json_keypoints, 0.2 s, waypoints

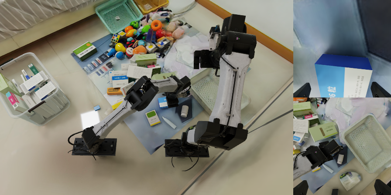R 277 -274 471, 48 -2 -88, -1 -100 2, 94. L 330 -174 35, 15 3 -99, -97 -21 -15, 87. Camera -165 -33 998, 47 1 -88, 2 -100 0
{"right": {"points": [220.3, -271.9, 576.6, 278.0, -217.0, 470.2, 276.7, -331.3, 471.9]}, "left": {"points": [313.0, -178.2, 154.1, 278.6, -185.9, 27.4, 382.3, -162.8, 43.4]}}

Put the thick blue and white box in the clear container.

{"right": {"points": [220.2, -271.9, 576.6, 278.0, -216.8, 470.3, 276.7, -331.4, 472.0]}, "left": {"points": [313.9, -174.3, 141.8, 277.3, -179.9, 15.4, 382.4, -158.0, 30.5]}}
